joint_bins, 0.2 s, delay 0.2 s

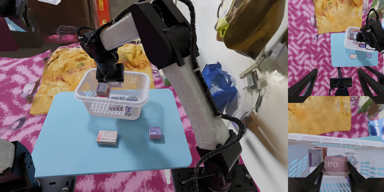R joints 39 133 100 -40 23 41, 434 40 117, 46 -14 -88, -11 -99 9, 55. L joints 11 78 97 -85 6 12, 273 266 404, 43 -3 -90, -3 -100 1, 94. Camera -166 -11 576, 73 -10 -67, -9 -99 5

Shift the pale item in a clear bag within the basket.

127 151 141 125 106 132 147 128 128 128 128 128 128 254
